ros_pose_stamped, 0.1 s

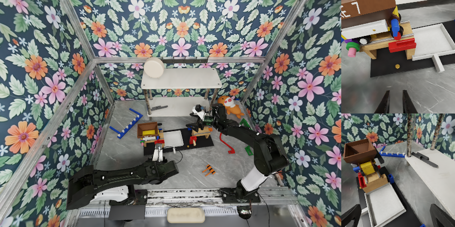R 388 -49 205, 32 88 -35, 93 -36 -7, 94. L 190 153 128, 79 7 -61, -1 -99 -14, 19. Camera -125 84 908, 63 -1 -78, -2 -100 0
right_pose: {position: {x: 0.3879, y: -0.0488, z: 0.2049}, orientation: {x: -0.688, y: -0.450, z: -0.454, w: 0.344}}
right_gripper: {position: 0.0937}
left_pose: {position: {x: 0.1900, y: 0.1529, z: 0.1278}, orientation: {x: -0.896, y: 0.037, z: -0.438, w: 0.060}}
left_gripper: {position: 0.0191}

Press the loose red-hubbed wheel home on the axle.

right_pose: {position: {x: 0.3673, y: -0.0203, z: 0.1928}, orientation: {x: -0.622, y: -0.505, z: -0.450, w: 0.395}}
right_gripper: {position: 0.0946}
left_pose: {position: {x: 0.1899, y: 0.1529, z: 0.1276}, orientation: {x: -0.896, y: 0.036, z: -0.438, w: 0.059}}
left_gripper: {position: 0.0204}
